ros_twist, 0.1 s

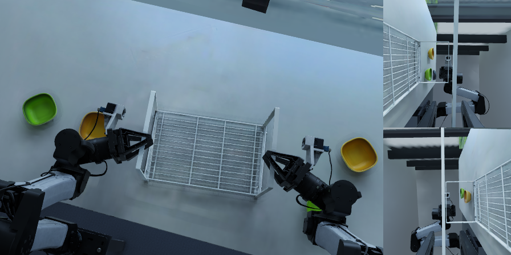R 320 -145 166, 40 92 0, -1 0 -100, 32. L 285 156 170, 44 -90 -2, 2 -2 100, 32. Camera 59 -15 1057, 31 8 -95, 25 -97 0

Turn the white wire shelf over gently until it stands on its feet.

right_twist: {linear: {x: 0.003, y: 0.005, z: 0.001}, angular: {x: 0.00, y: 0.00, z: 0.00}}
right_gripper: {position: 0.029}
left_twist: {linear: {x: -0.003, y: 0.001, z: -0.004}, angular: {x: 0.00, y: 0.00, z: 0.00}}
left_gripper: {position: 0.029}
